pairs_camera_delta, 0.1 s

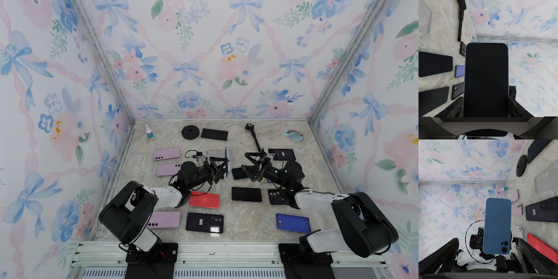R 155 94 794, -86 -40 32, 0 64 77, 91. L 68 113 808, 87 -33 36, 5 -68 -73, 69. Camera 885, 0 -63 -78

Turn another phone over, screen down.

R: position x=-2 y=+2 z=-2 rotation rx=+0.4 ry=-0.4 rz=-0.5 grip=+1 | L: position x=-1 y=-17 z=-17 rotation rx=+4.1 ry=+1.8 rz=-1.9 grip=-41
